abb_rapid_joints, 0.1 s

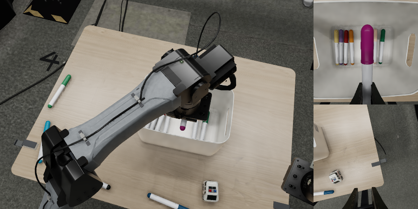R joints -14 72 79 -76 0 -2, 255 -291 232, 35 -8 -93, -21 -98 1, 22. L joints -37 123 129 -84 -7 -39, 369 -27 188, 24 -2 -97, 3 -100 3, 13. Camera 61 -35 807, 44 12 -89, 27 -96 0
T_ROB_R: MoveAbsJ [-13.7,72.1,79.4,-76.0,-0.4,-1.6], vmax, fine, tool0;
T_ROB_R: g_MoveTo 21.9;
T_ROB_L: MoveAbsJ [-37.3,122.6,128.7,-84.2,-7.2,-38.8], vmax, fine, tool0;
T_ROB_L: g_MoveTo 13.4;

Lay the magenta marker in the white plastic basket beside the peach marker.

T_ROB_R: MoveAbsJ [-13.7,71.6,79.3,-75.9,-0.7,-2.1], vmax, fine, tool0;
T_ROB_R: g_MoveTo 21.3;
T_ROB_L: MoveAbsJ [-36.9,121.8,125.7,-81.1,-7.5,-38.9], vmax, fine, tool0;
T_ROB_L: g_MoveTo 0.0;
